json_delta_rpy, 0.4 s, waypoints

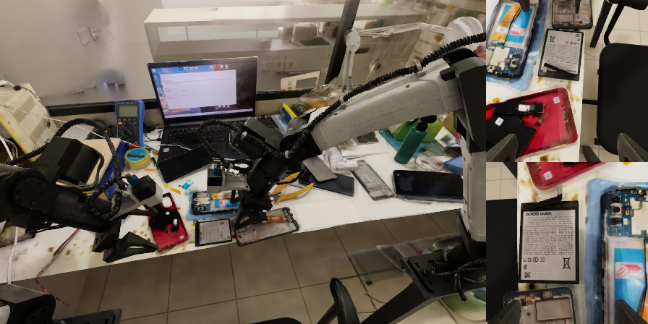R 194 51 39, -7 54 -84, 100 -1 -9, 74. L 149 231 82, 7 -68 -73, -99 -11 1, 80. Camera -126 87 488, 74 -12 -67, -16 -99 0

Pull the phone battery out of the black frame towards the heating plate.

{"right": {"position": {"x": 11.8, "y": 8.7, "z": 44.5}, "rotation": {"roll": 4.8, "pitch": -2.1, "yaw": 1.0}}, "left": {"position": {"x": 0.2, "y": 0.0, "z": 0.1}, "rotation": {"roll": 0.1, "pitch": -0.1, "yaw": 0.0}}}
